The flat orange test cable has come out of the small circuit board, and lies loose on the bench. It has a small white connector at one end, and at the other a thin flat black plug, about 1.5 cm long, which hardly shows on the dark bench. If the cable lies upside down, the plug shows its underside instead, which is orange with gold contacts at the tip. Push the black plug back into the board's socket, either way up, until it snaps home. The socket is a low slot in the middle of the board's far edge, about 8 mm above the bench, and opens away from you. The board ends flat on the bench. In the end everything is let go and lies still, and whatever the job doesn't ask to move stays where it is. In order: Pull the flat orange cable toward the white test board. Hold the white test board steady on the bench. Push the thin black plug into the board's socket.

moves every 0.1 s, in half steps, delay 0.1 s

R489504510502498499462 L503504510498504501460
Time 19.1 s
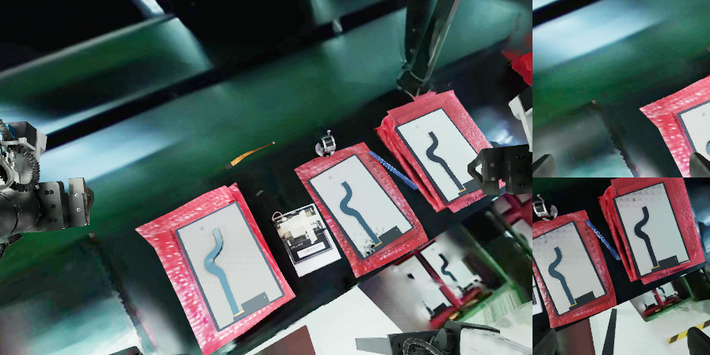C566 R594628319498588547599496512094 L417629301495588547599499512094

R480508522504496498462 L505506520498506501460
R446520548512490496480 L513516547494516501463
R419528570518486495500 L520522571493524504483
R377544585525482496500 L532532603494534505492
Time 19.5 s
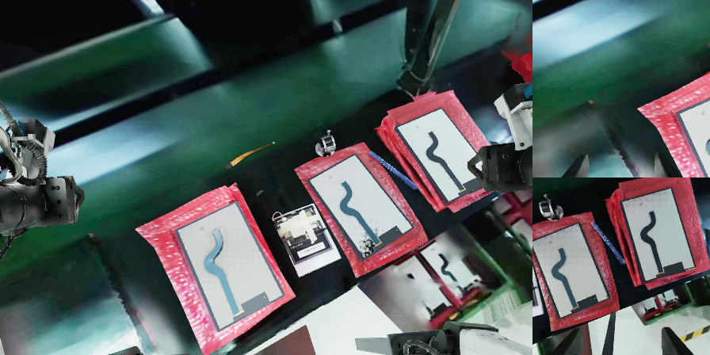C566 R588631322496588547598495518057 L418632304498590543600499508043

R351546595535484498500 L542536622496540506500
R331558583538488503500 L555544631497544508500
R325558570541492511500 L562550632500546509500
R329562544542498517500 L574560624500546509500
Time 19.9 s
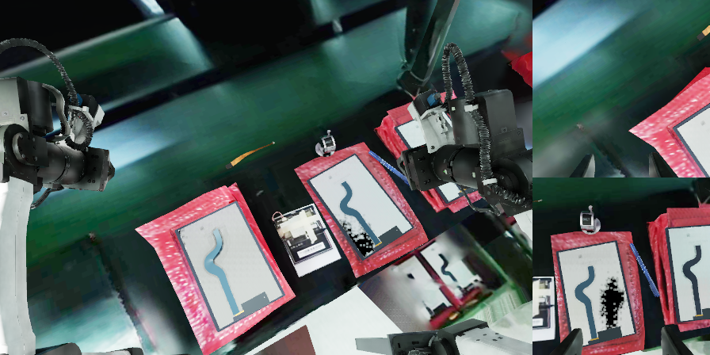C566 R565641329490585552594491533056 L424641318504594534600499491038

R331562525542502521500 L580566619500546509500
R343570494539504525500 L590576611499546507500
R354574477537506528500 L597584608499548507500
R380580453534508532500 L604594595497548508500
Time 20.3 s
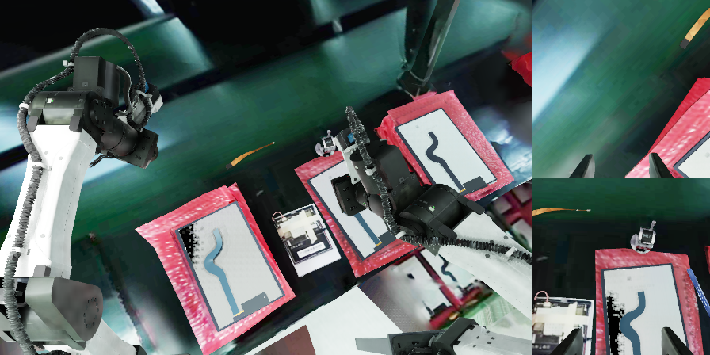C566 R534661326480576562590489543056 L439657337509596525594500465038

R400582440531510536500 L609600586499548507500
R434574435527512536500 L607600569498544505500
R454566436525512537500 L603598558498542505500
R478546448522514536500 L591586546500536504500
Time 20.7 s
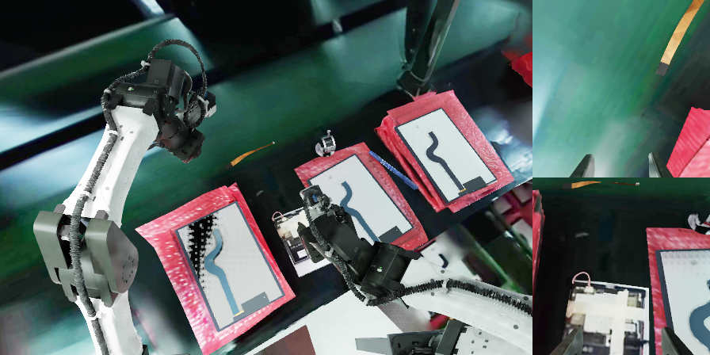C566 R521681310472569566588492546056 L457676348511598516582500443038

R491538455519514533500 L582578537502532504500
R500520469515514530500 L565562527501528502500
R505514475514514527500 L555550524501524502500
R504502487512512523500 L539534520503518501500
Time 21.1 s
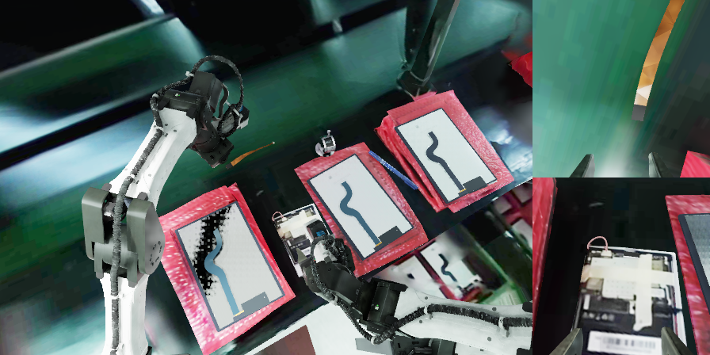C566 R521692300467563570589497545056 L469690352512599511572499431038

R504498494509512518500 L528524515503512501500
R501490502507510514500 L519512511503508501500
R498490505505508511500 L512506510502506499500
R500492504505508506500 L509504509
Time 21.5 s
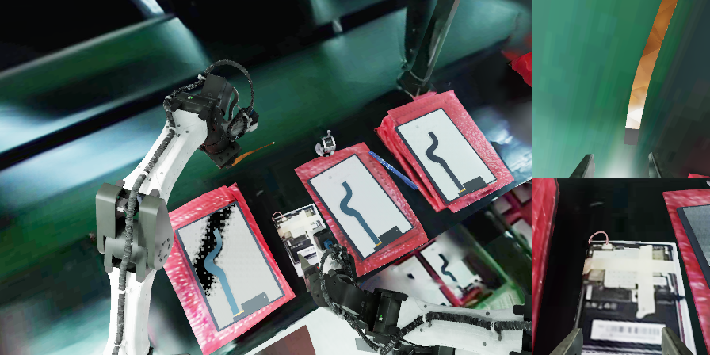C566 R522693298464559573590501543056 L472693353512599511569500428038

R502494504504506504500 L507504510
R502496504504506504500 L506504508
R502496504504506504500 L508506507
R504498503504506503500 L507506505
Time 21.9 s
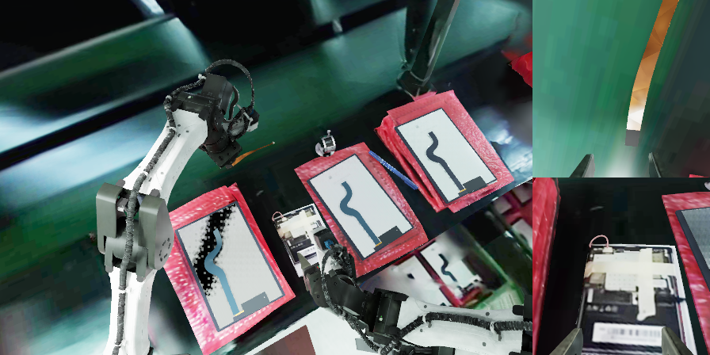C566 R522692298464558573591502542056 L472693353512599512569500427038

R504498503504506503500 L507506505
L507506505
L507506505
L507506505
L507504505
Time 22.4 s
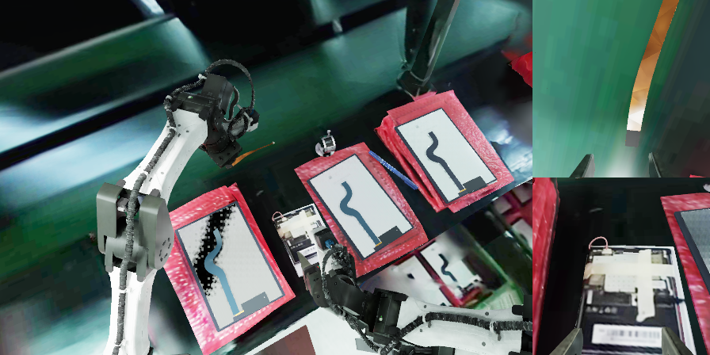C566 R522692298464557574591502542056 L473693353512599512568500427038

L506502504
L504500500
L504500498
L504500498
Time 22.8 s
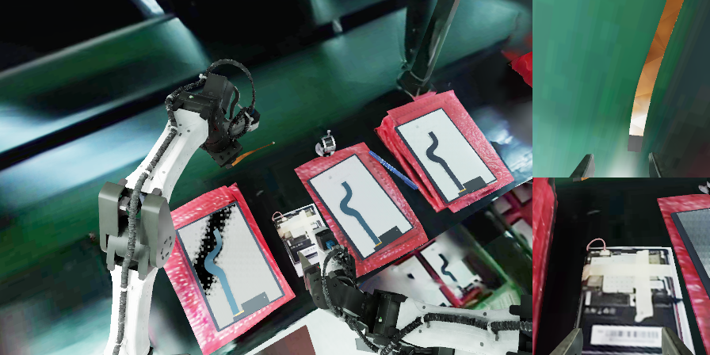C566 R522692298465556575592503540056 L473694354512599512568501427038

L504500498
L504500498
L504500498
L504500498
L504500498
L504500498
L504500498
L504500498
L504500498
R499504498499498498500 L505504497498502501500
R501508497 L506510495498506501500
R501508497 L506512495496506502500
R500508496498498496500 L505516493496506502500
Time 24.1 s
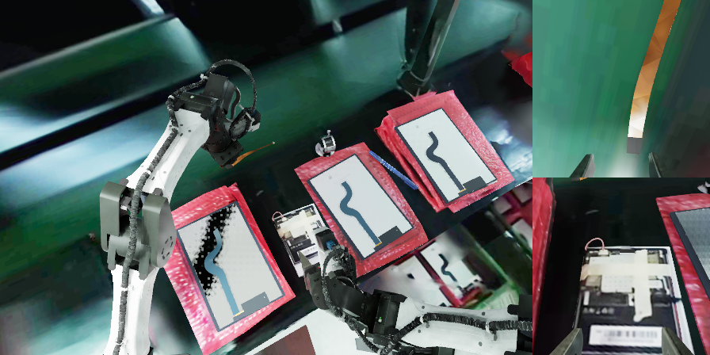C566 R523692298466556575592502540056 L473694354512599512567501425038

R496506497 L504520491495506503500
R496506497 L503516492495506503500
R499508498498498496500 L502518490495506503500
R496506497 L502516490495508503500
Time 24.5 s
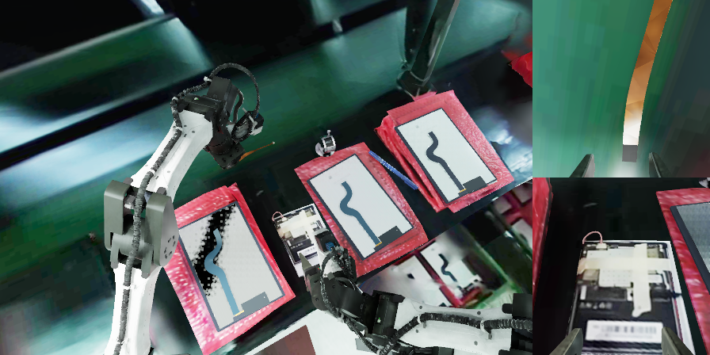C566 R523694298467557575592501540056 L474697353511599510564500423038

R496504497 L502514490496506502500
R496506497498498496500 L502516490495506503500
R497506499 L503518487495506503500
R499506498 L503520487495506503500
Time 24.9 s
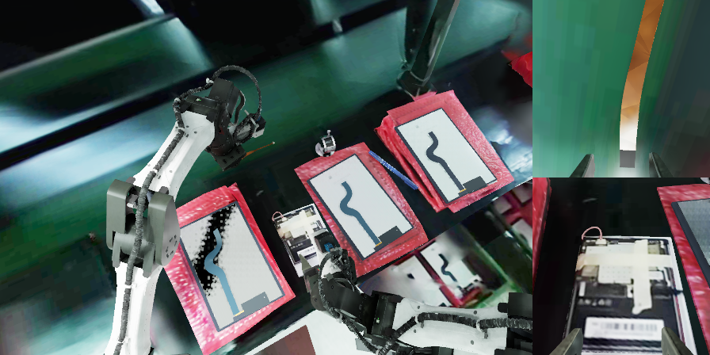C566 R523695297467558575591500540056 L475698353511599509562500422038

R498506496498498496500 L501518488495504503500
R498508496 L499520489494502501500
R499506498 L496524488492502502500
R497504499 L496524488492502502500
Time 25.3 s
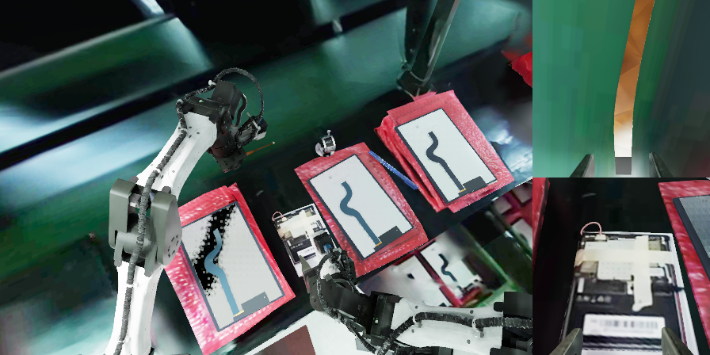C566 R524696297468559574591498541056 L475700352511599507560500420038

L496522488492500502500
L495518489494500501500
L496522488492500502500
L495526487492500502500
L495530487490500503500
R500500500 L500500500500500500500
hold
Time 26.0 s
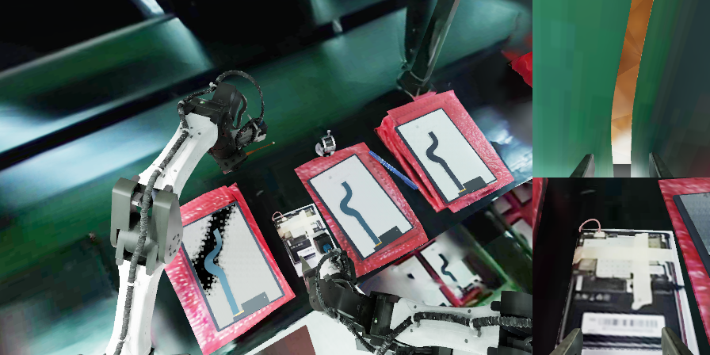C566 R524697297468559574591498541056 L475701352510599506560499420038

hold
hold
L496502497498500501489
L493502495496498502489
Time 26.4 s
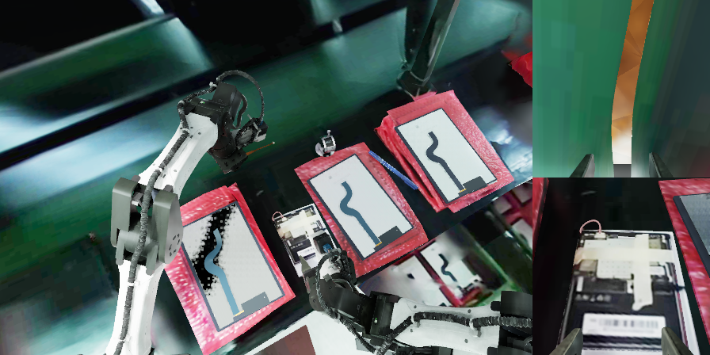C566 R523697297468559574591498541056 L475701352510599506560499420036

L489502492496498502494
L487502488494498501500
L487502488494498501500
L488502490494498501500
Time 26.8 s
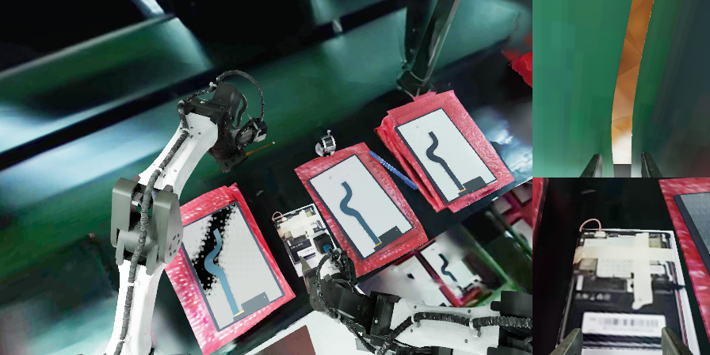C566 R524697297468559574591498541056 L475701352510599506560499420028

L493502490
L493502490
L491502491
L491502491
L493502490
L493502490
L493502490
L491502491
L491502491
L493502490
L493502490
L493502490
L493502490
L493502490
L493502490
L493502490
L494502492
L494502492
L494500492
L495500494
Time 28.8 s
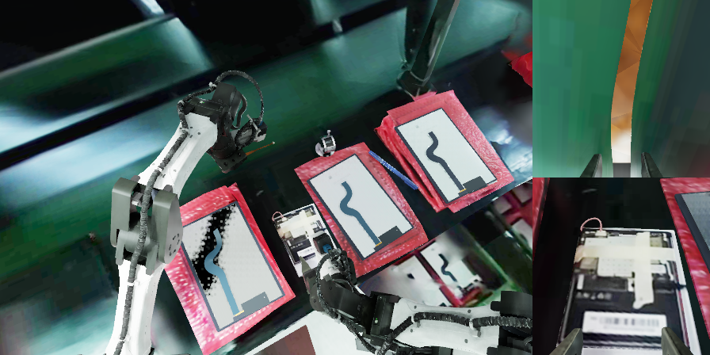C566 R523697297468560574591498541056 L475701352510599506560498420028

L496502493
L495500494
L495502494
L495504494496500502492
L496504493496500502492
L496504496496500502485
L496504496498500501487
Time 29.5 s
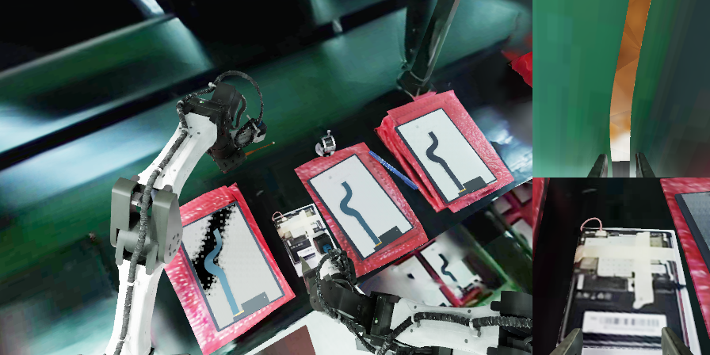C566 R523697297468560574591498541056 L475701352510599505560498420017

L498504496498500501490
L498504496498500501492
L498504496498500501495
L496506497498500501495
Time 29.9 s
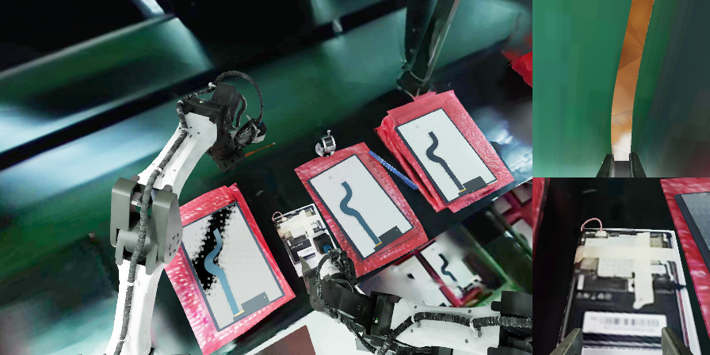C566 R523697297468559574591498541056 L475701351510599505560498420011

L497504499
L497504499
L497504499
L497504499
L497504499
L497504499
L497504499
L499504498
L497504499
L497504499
L499504498
L497504499
L497504499
L499504498
L499504498
L499504498
L499504498
L499504498
L497504499
R502504499499502498500 L500470504506500499490
R502506499 L501438511514500497490
R503508501500502496500 L505428509516496496490
R504512500 L509420509518494495490
R504514500499502494500 L523420502516480496490
R506516499499502494500 L537426493514468497490
R506518499498502492500 L553440480510450497490
R508522498498502492500 L568454466506438499490
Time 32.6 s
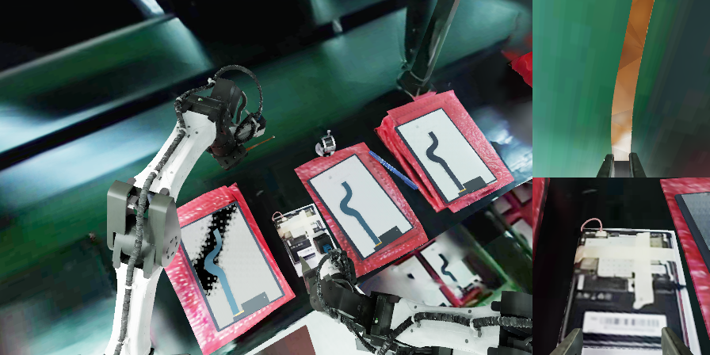C566 R523697297468559574591498541056 L477696351511599508567499426011

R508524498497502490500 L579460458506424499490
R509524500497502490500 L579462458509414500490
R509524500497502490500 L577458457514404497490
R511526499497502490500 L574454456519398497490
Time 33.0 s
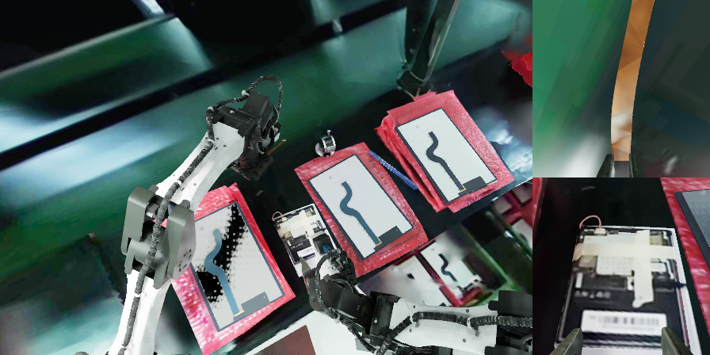C566 R524698297468560573591498541056 L490697343506600506586498449011

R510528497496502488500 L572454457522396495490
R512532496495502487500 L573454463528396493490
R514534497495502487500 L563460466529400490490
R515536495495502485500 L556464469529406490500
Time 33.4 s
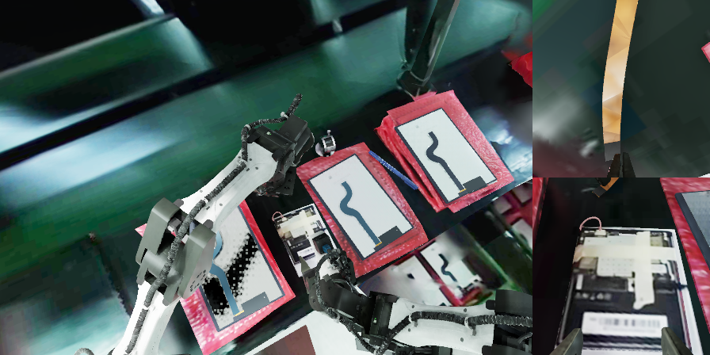C566 R523698297468559574591498541056 L501698333500600508599501485000

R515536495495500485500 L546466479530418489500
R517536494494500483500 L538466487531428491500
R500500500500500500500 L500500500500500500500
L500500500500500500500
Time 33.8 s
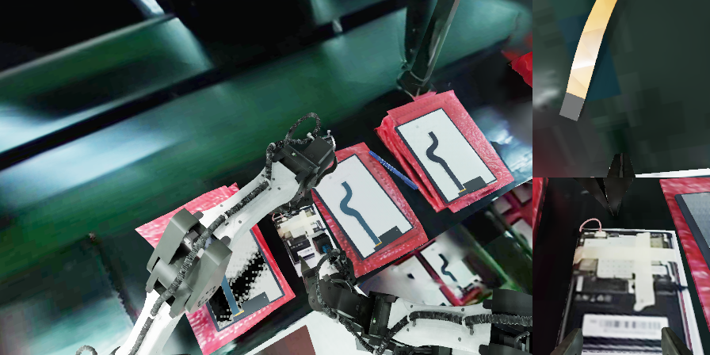C566 R523698297468559574591498541056 L509700325495599512597502523000

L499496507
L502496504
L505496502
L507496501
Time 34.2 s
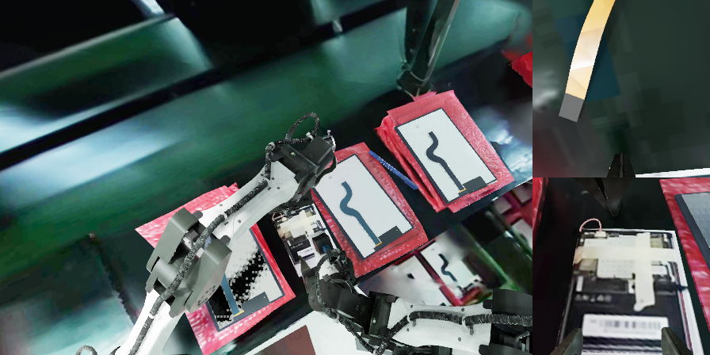C566 R523698297468559574591498541056 L508700326496599511598501522000

L509462504511498495538
L513428509517498489538
L510416515518504487523
L506406521521508485500
L493414530521520487500
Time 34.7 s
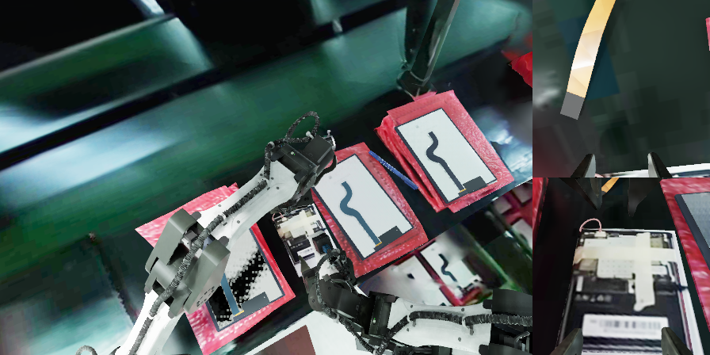C566 R523698297468559574591498541056 L509698326497599512598500521037

L478432540519530488500
L464458548517538494500
L460476549513542495500
L472482546513542495500
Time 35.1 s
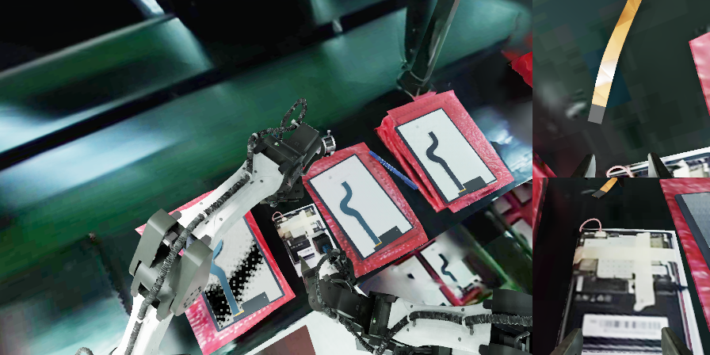C566 R523698297468559574591498541056 L503694330501599514600498509037

L483482542515540495500
L497486529515532495500
L503486523513524495500
L510480520514514493500
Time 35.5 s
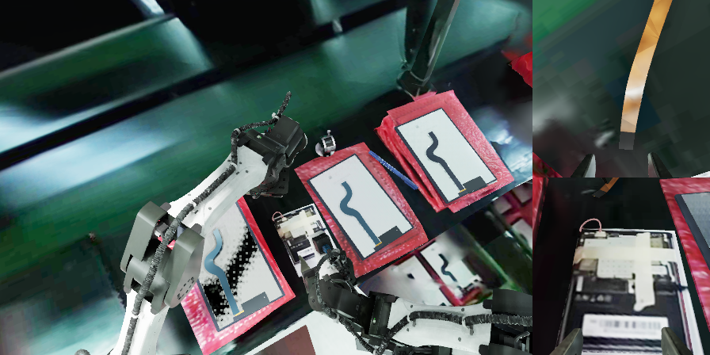C566 R523698297468559574591498541056 L497696333502599513600499493037

L512476519514508493500
L511476517514504493500
L508476516512502494500
L508476516512502494500
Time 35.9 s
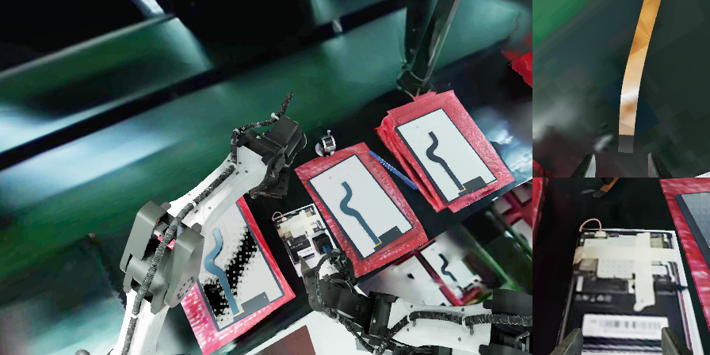C566 R523698297468559574591498541056 L498696334503599513599499489037

L508474516512502494500
L508474516512500494500
L508474516512500494500
L508474516512500494500
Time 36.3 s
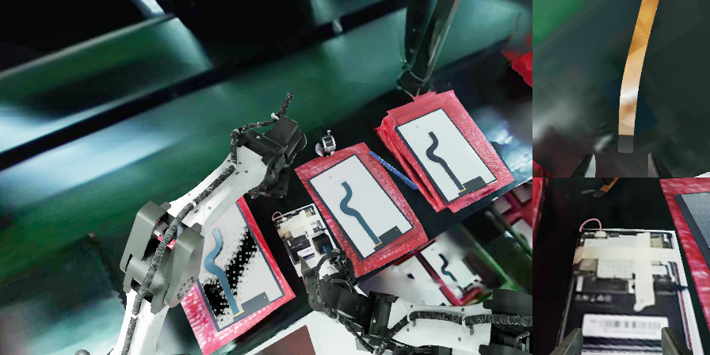C566 R523698297468559574591498541056 L498696334503599513599499488037

L508474516512500494500
L508474516512500494500
L508474516512500494500
L507476514512500494500
L505476511511500495500
L505478509509500495500
L502482508507500496500
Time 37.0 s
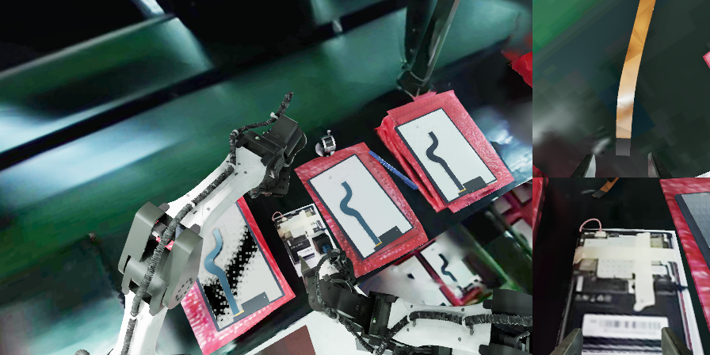C566 R523698297468559574591498541056 L498695335505599516599497488037

L501484506
L500484504
L500484504
L500482504
L502484504
L500484504
L500484504
L502484504
L502484504
L501488502504500500500
L501496502503500501500
hold
L503502501500502500500
L502508499
L502510499
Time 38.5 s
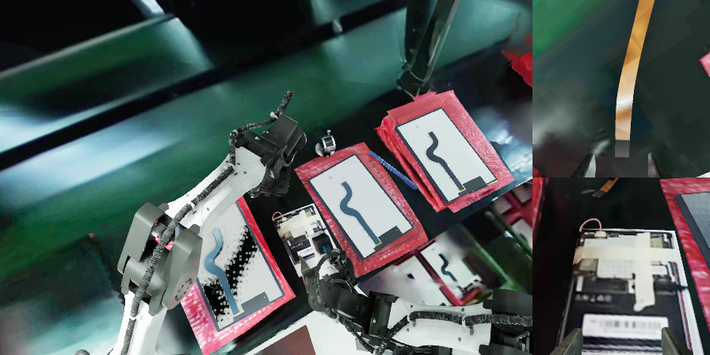C566 R523698297468559574591498541056 L499695335505599516599497488037

L502516499499502503500
L502520499497502504500
L502520499
L501526497496502504500
L501532497496502504500
L501532497496502504500
L500536496494502505500
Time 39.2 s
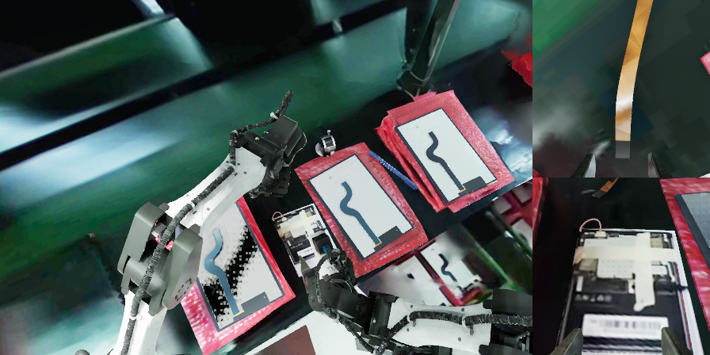C566 R523698297468559574591498541056 L499696335505599516599497487037

L500540496494502505500
L499544494492502506500
L499544494492502506500
L499544494492502506500
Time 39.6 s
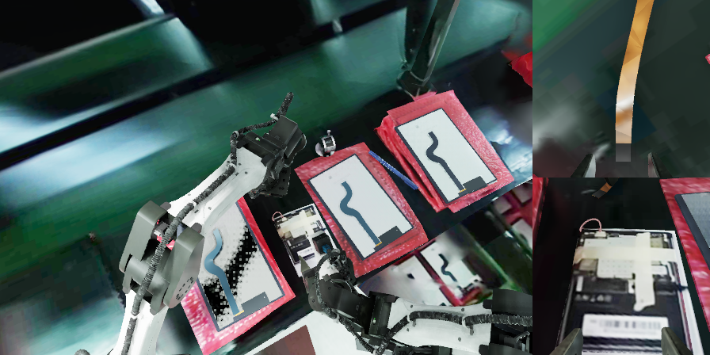C566 R523698297468559574591498541056 L498697335504599515599498486037

L499542494492500506500
L499542494492500506500
L500540496494500505500
L500540496494500505500
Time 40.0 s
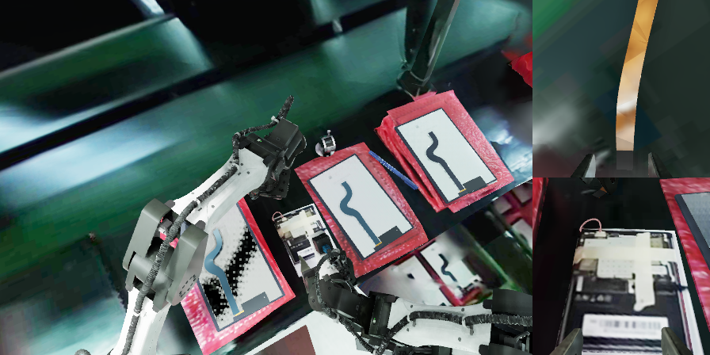C566 R523698297468559574591498541056 L498700334503599513599499486037

L500538496494500505500
L499540494494500505500
L499542494494500505500
L500500500500500500500
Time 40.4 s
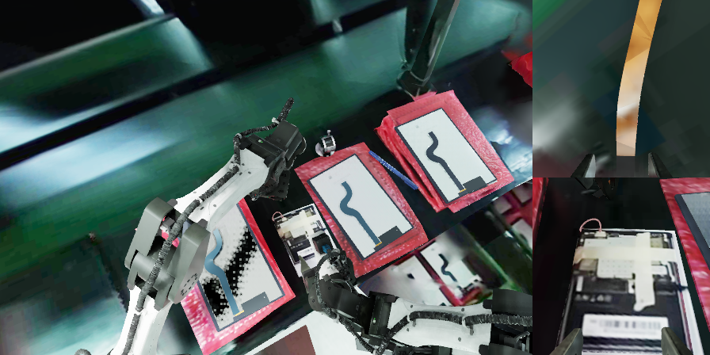C566 R523698297468559574591498541056 L498701334502599512599499486037

hold
L500500500
hold
L502500504502500499492
L504500507504500498492
L504502507502500499484
L503504505502500499484
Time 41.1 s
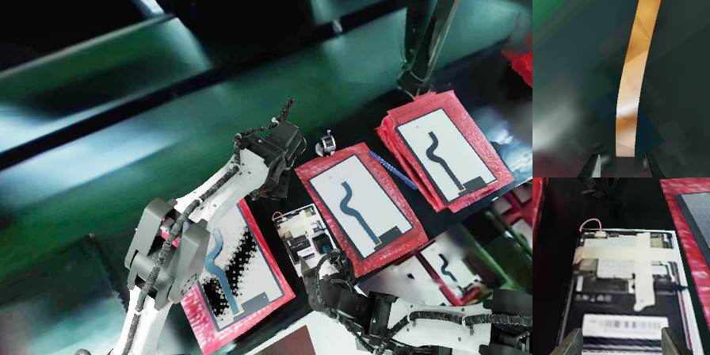C566 R523698297468559574591498541056 L498701334503599513599499486027

L502504504500500500485
L502504504500500500489
L502504504500500500491
L502504504500500500492
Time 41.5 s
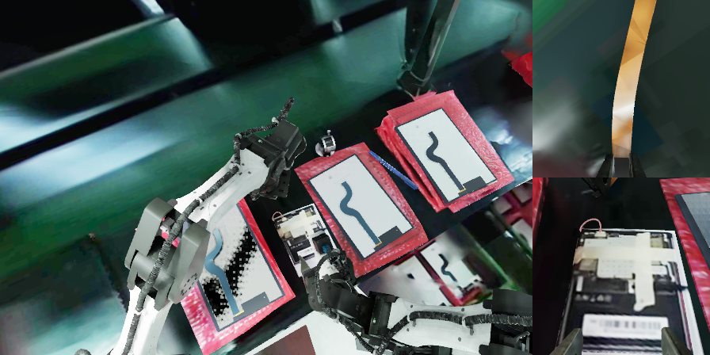C566 R523698297468559574591498541056 L498701334503599513599499486011

L501504502500500500495
L501504502500500500495
L502504504
L502504504
L501504502
L501504502
L502504504
L501504502
L501504502
L502504504
L501504502
L502504504
L501504502
L501504502
L502504504
L502504504
L501504502
L502504504
L501504502
L501504502
L501502502
R500502500 L504480507505500497490
R502506499 L505458511511500495490
R502508499499500498500 L508444512513498491490
R504510498 L511428512515496490490
R504512498498500496500 L517430507515490490490
R504514500 L522440500513482491490
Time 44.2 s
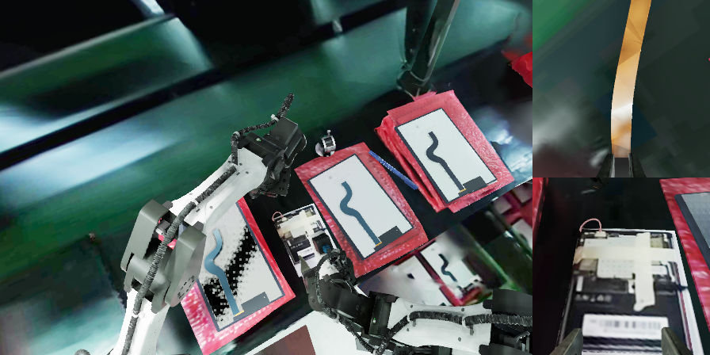C566 R523698297468559574591498541056 L499697335505599516599497486011

R506516499499500494500 L529458487511468495490
R505518497498500492500 L538468478509458495490
R507522496498500492500 L547472469510450497490
R508524498498500492500 L546474468511444499490
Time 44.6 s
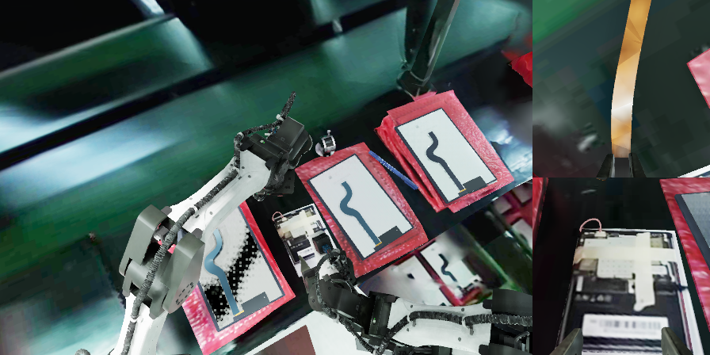C566 R523698297468559574591498541056 L503694334506598519600495498011

R510526497497500490500 L538478469512440501490
R510528497496500488500 L530486471510438502490
R511530495495500489500 L518498473507446505490
R511532495495500489500 L508510476504454507490
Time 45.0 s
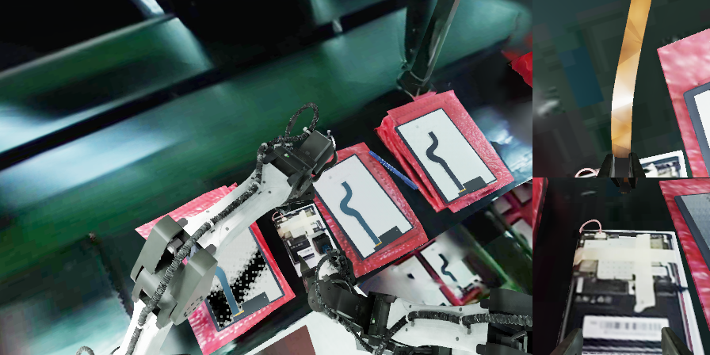C566 R523698297468558575591498540056 L510692329504597524598491519011

R511532495495498489500 L498520483501466511490
R511532495494498488500 L493526486500474513490
R512530494494498488500 L490524489498482514490
R512530494494498488500 L490518489499488512490
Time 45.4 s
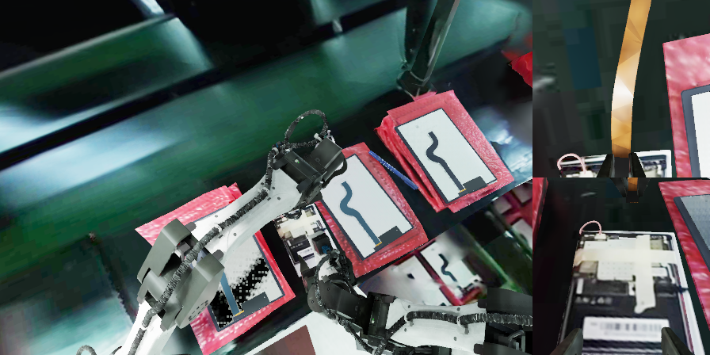C566 R523698297468557575592498540056 L513693327501597526593490535011

R512530494494498488500 L492512493499492512490
R512530492494498488500 L492510493499494512490
R512530492494498488500 L492510493499496512490
R512530494494498488500 L492512493499496512490
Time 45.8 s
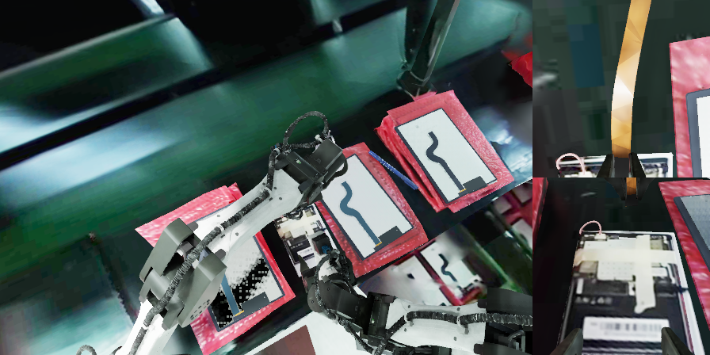C566 R523698297468557575592498540056 L513693327500597525592490538011

R512530494494498488500 L491512491499496512490
R512530494494498488500 L491512491499498512490
R512530492494498488500 L491512491499498512490
R512530494494498488500 L491512491499498512490
R512530494494498488500 L491512491499498512490
R512530492494498488500 L491512491499498512490
R512530492494498488500 L492512493499498512490
R512530494494498488500 L495510494499498507490
